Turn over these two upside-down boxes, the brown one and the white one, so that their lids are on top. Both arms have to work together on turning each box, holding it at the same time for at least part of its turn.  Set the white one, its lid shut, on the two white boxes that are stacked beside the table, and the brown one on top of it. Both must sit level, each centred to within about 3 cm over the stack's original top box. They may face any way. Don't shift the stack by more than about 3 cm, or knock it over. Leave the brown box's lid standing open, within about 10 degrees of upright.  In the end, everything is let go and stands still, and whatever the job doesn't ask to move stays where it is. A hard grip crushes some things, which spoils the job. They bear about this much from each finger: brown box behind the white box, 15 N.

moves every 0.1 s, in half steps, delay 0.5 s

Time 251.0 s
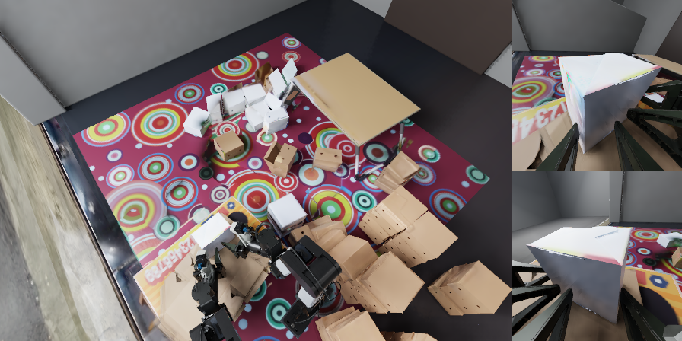C560 R471745324410524537540511591065 L458746312492522597598485512048

R532432533500496497500 L553464537490504485500
R532432533498494493500 L551474537484504479500
R531432535500492492500 L549480538481504476500
R528430537503492491500 L548480540480502475500
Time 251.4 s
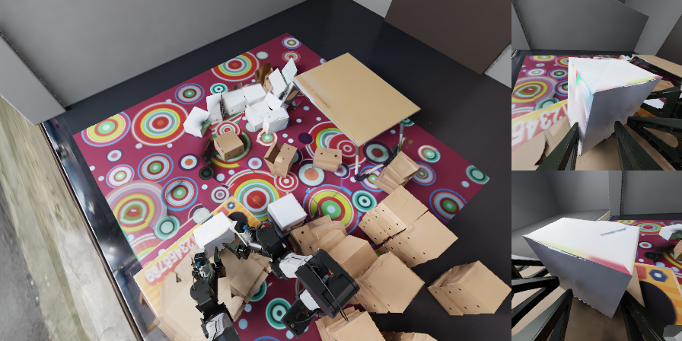C560 R473742323412531535541516590065 L459739311491525597598484513048

R529434539503490491500 L551484540477502475500
R531436540504490490500 L551486540478502474500
R530438544503490489500 L552488541478504474500
R528446546500490489500 L552494541475504474500
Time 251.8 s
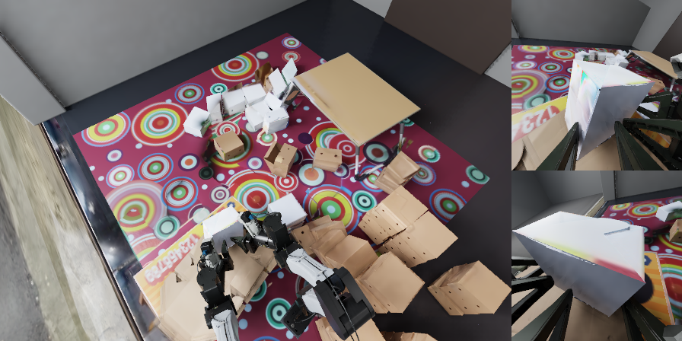C560 R481740327417545533548527584065 L467735316496535594597477512048

R530456547497490489500 L555502544474504472500
R534464549495490487500 L558506544472504471500
R534466549495490487500 L558508544472504471500
R534468551495490487500 L561508544472506471500
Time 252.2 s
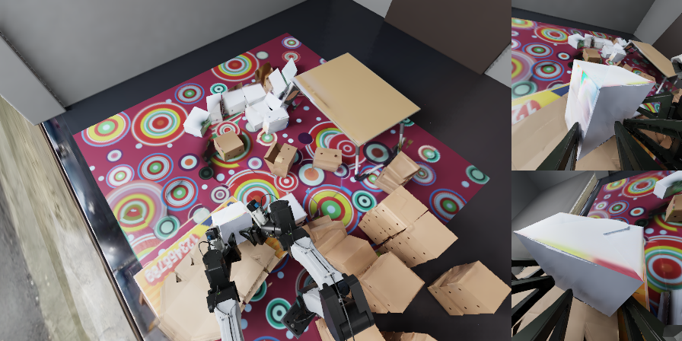C560 R490737331424559527553533578065 L474732321503548587593467515048

R535470553495492485500 L562510545472506471500
R540476554494492483500 L565510545471508470500
R543480554492494482500 L569510546471508470500
R545486554490494482500 L571506548474510470500
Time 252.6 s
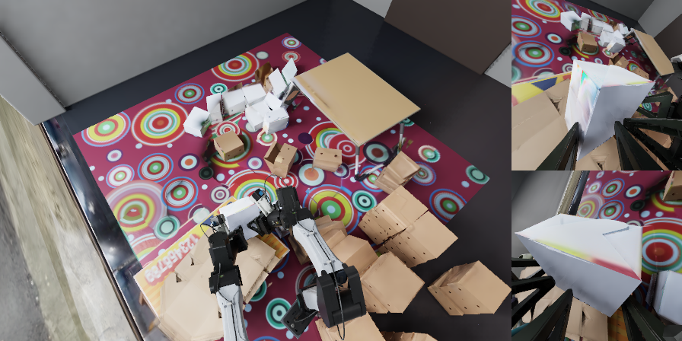C560 R498734335432571517559539571065 L482730326511561579589458520048

R548492554488496481500 L572506549474510470500
R550496552485496481500 L571504550474510470500
R552500549484496479500 L571506550474508470500
R552504549482496478500 L572506552474508470500
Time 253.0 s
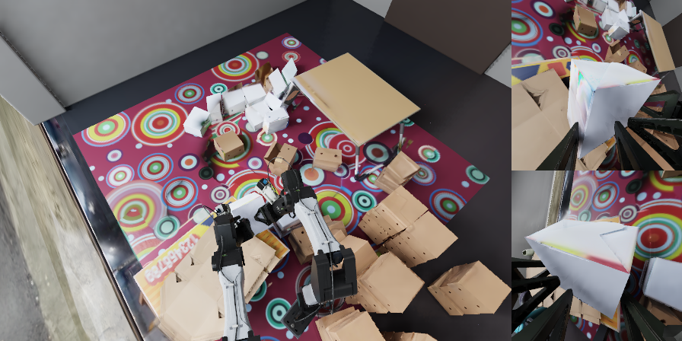C560 R505731341440580506563543565065 L489730331520572567583451528048

R554510548482496478500 L572512552474508470500
R554516548481496476500 L572516552474508470500
R555526544488496483500 L572526549484508476500
R556532539498498490500 L572530546494508483500
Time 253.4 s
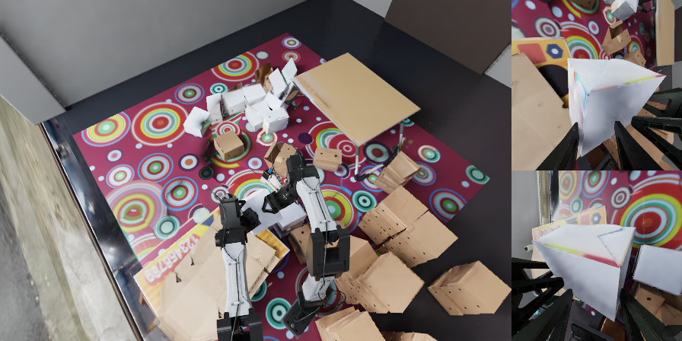C560 R512729347448585494569546557065 L497730337532579552577446535048

R556538531500498494500 L572538538495508487500
R552540530498498496500 L567540536497508489500
R546546530498496496500 L560548535495508490500
R545552526496496496500 L559554534494508492500
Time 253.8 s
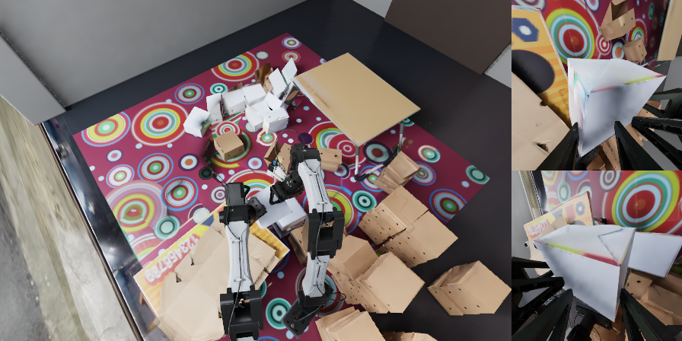C560 R520730353458589481575546549065 L504731343542582538571444543048

R545552526496496496500 L559556534494506492500
R545552526498494496500 L559558531494506492500
R540550524498492496500 L557556530494504492500
R536544523498492496500 L553550528497504492500
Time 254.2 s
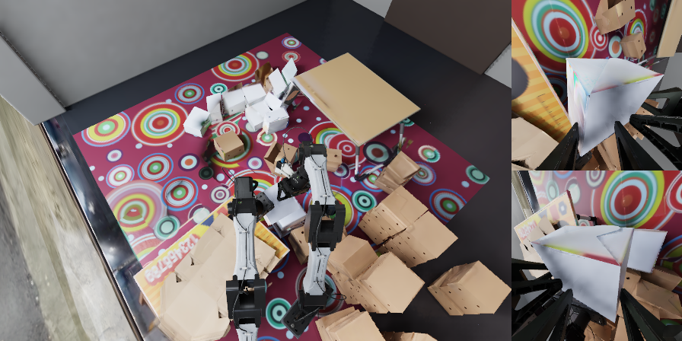C560 R528734358460590480577544545065 L512735348547582534569442543048

R530540520500492497500 L549544524498502493500
R523528514500492497500 L537534519500502494500
R521524509500494500500 L536530517
R520524511500494500500 L534528519500504494500
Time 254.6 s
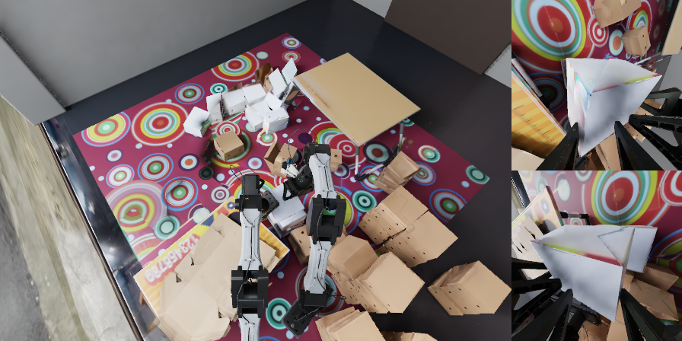C560 R534741361462590477579545542065 L518742352549582530569442543048

R521526509499494499500 L534532519
R520528508499494499500 L534534519
R519530507497492497500 L533534515
R521528506497494497500 L534532516498502496500
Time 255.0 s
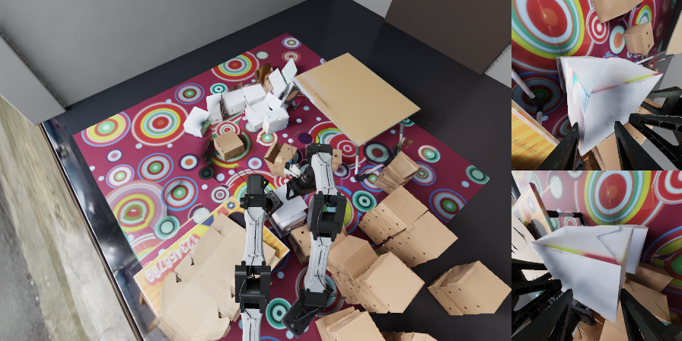C560 R538746363463590476579544542065 L522746353550581529568442545048

R519524507499494499500 L532528516
R517520502497494500500 L529526513
R511518500497494500500 L524522509
R510516498497494500500 L521520509
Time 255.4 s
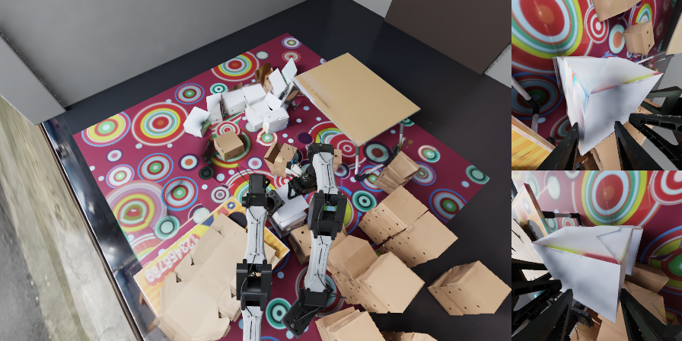C560 R539747365463590476580544542065 L524748355551581528568442545048

R510516498499494499500 L521520509
R510516498499494499500 L521520509
R506514497497494500500 L519518507
R503512497 L516514507
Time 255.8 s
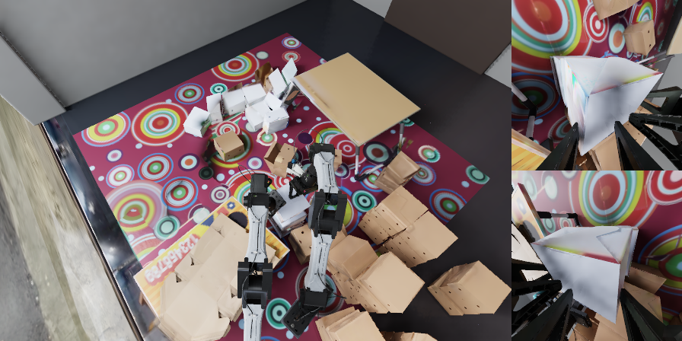C560 R541749366464590476580543542065 L525750356552581528567441546048

R503512497 L516514507
R503510497 L516512507
R503508497 L514510508
R501506499 L513508507
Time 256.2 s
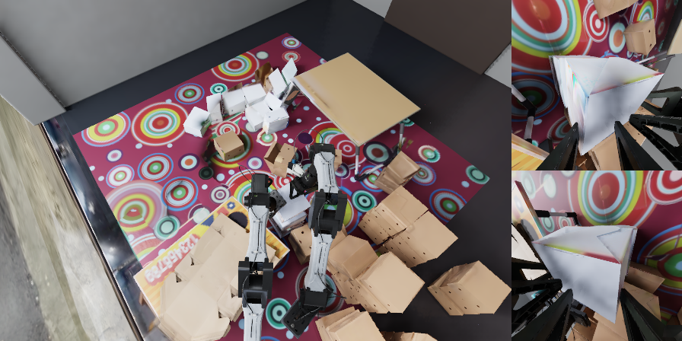C560 R541749366464590476580543543065 L526751356552581527567441546048

R501506499 L513506507
R501506499 L513506507
R500506497 L513506507
R500506497 L513506507
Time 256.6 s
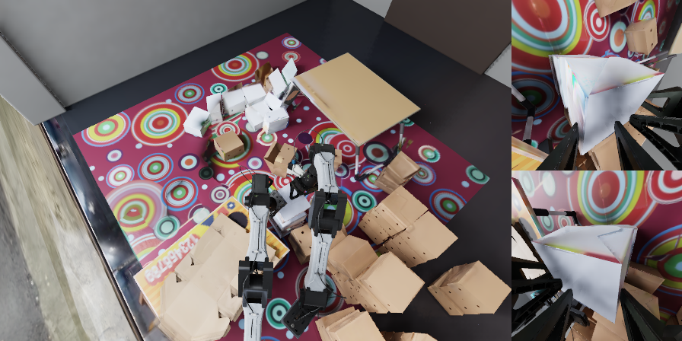C560 R542750366465590475579543543065 L526751356552581527567442546048

R500506497 L513506507
R500506497 L513506507
R500506497 L513506507
R500506497 L513506507
R500506497 L513506507
R500506497 L513506507
R506520500496498499500 L519512507500502497500
R511534500491498497500 L523518508497502494500
R510544498490498496500 L521526506494502495500
R507546496489498495500 L518530504493504493500
R501540499491498495500 L514528508496504493500
R497536503493498496500 L512524511500502494500
R495532506494498497500 L507520513500502494500
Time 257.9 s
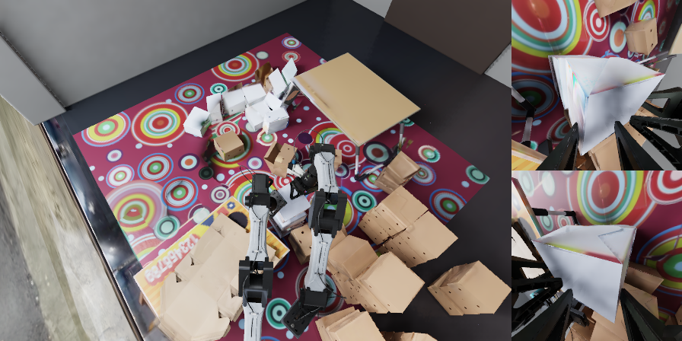C560 R542751366465590475579543544065 L527752357552581527567442546048

R492526506 L506516511
R490524505 L503516511
R487522502 L500516511
R486524503 L499518513
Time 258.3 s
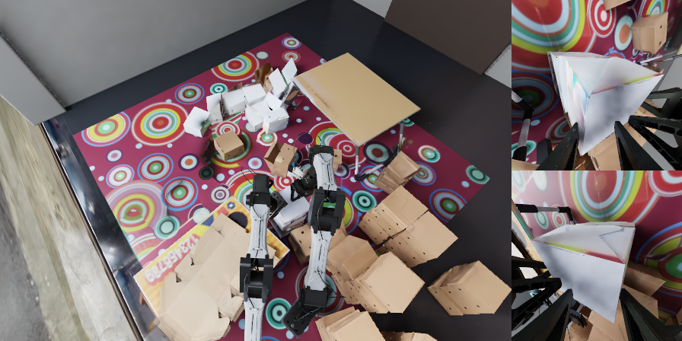C560 R544757366467590471580543542065 L528757357554581523566443549048

R483526503 L497520511
R483522500 L497518509
R482518499 L497516506
R483512498 L496516504
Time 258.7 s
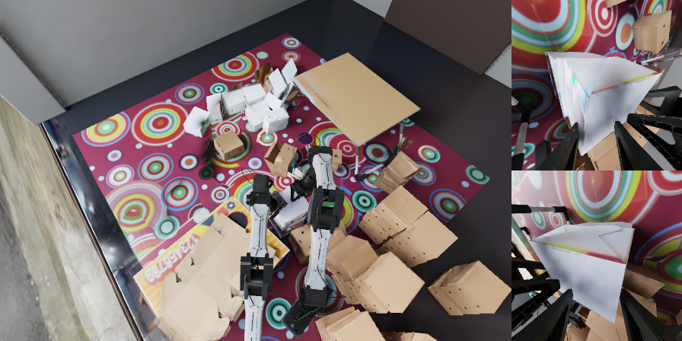C560 R544760368467590470580543542065 L528760358555581522565442549048

R483510498 L496516504
R483510498 L497516503
R483510498 L497516503
R482510496 L497516503
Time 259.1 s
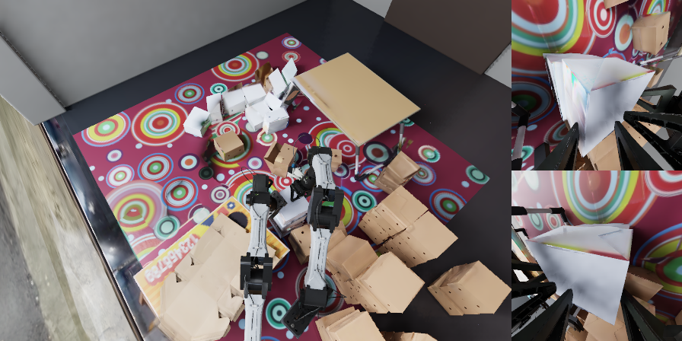C560 R544762368468590471580542542065 L529761359556580522565441549048

R482510496 L497516503
R482510496 L497516503
R482510496 L497516503
R482510496 L497516503
R482510496 L496516504
R482510496 L497516503
R487508499 L500512503
R494504500 L501510501
R497504503 L500510500
R500504503 L496510499
R502504504 L493510496
R504504504 L490510493
R507504504 L486508489
R511502505 L483502486
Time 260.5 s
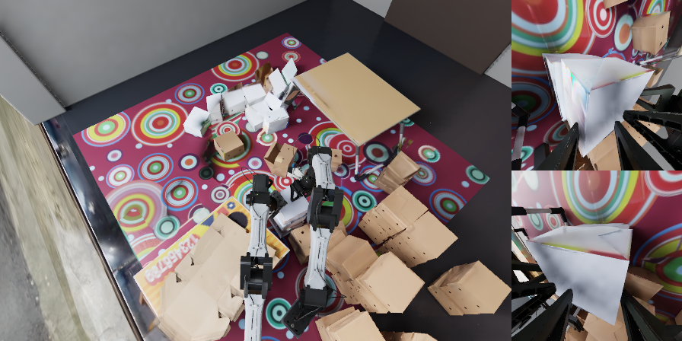C560 R544762369468590470580543541065 L529761359556580522565441549048

R516500507 L477496486
R520496505 L471490487
R526494505 L467486488502498507500
R531494502501500496500 L460482490503498508500
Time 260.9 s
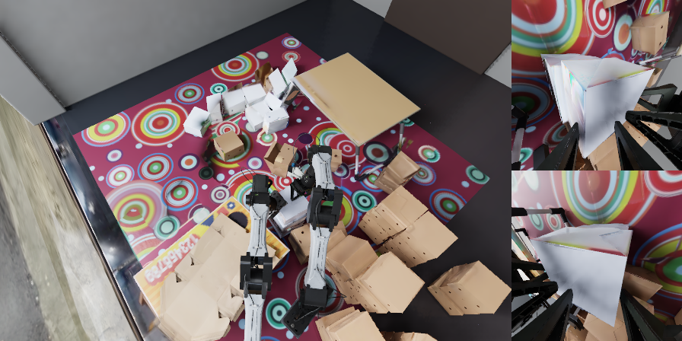C560 R544762369468590469580543541065 L529761359557579523564440548048

R533496501501500493500 L459482494503496508500
R534498499500500492500 L459482500505496510500
R535498498500500492500 L458484501505496510500
R535500498500500492500 L456484503506494511500
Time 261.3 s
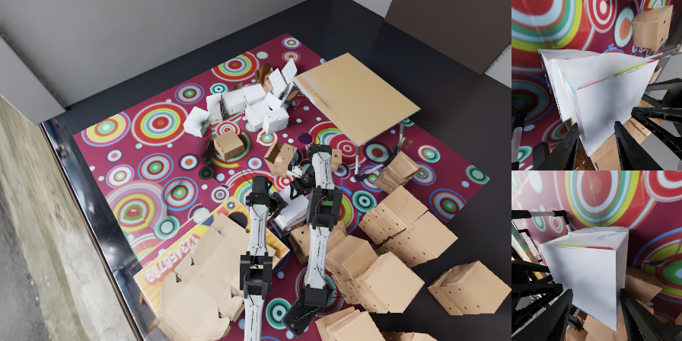C560 R544761371466589470579544542065 L530762358559578521563439548048

R535500498500500492500 L456486503506494511500
R535500498500500492500 L456486503505494513500
R534500499501500490500 L458488504503494511500
R530502498501498490500 L463500504500494511500
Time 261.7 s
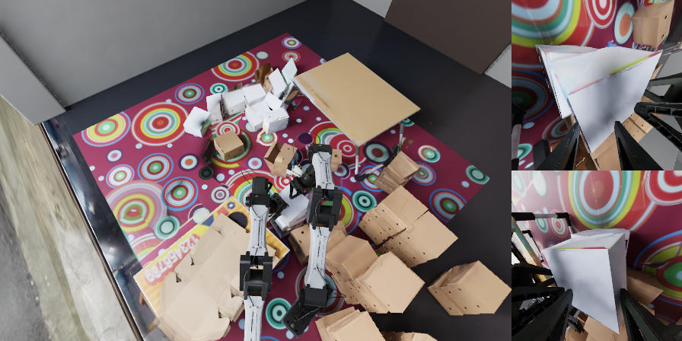C560 R543760371464589471579545542065 L530762356560577519563439548048

R525504499501498490500 L466512501499494510500
R520502499500498492500 L473516499497494509500
R511502500500498494500 L484514496497496506500
R506500500 L494506500
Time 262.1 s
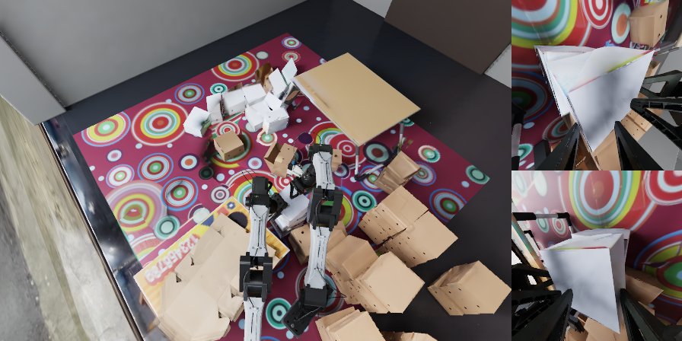C560 R543760371464589471579546541065 L530759356561577521563438546048

hold
L503496503
L503496503
L503496503
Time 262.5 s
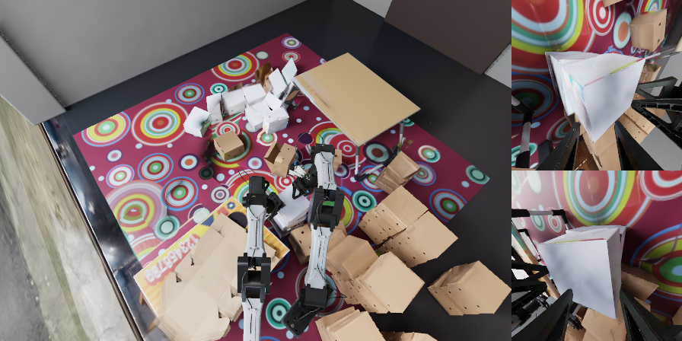C560 R546760371467590471580543542065 L526759356557579522565440547048

L503496500
L503498500
hold
hold
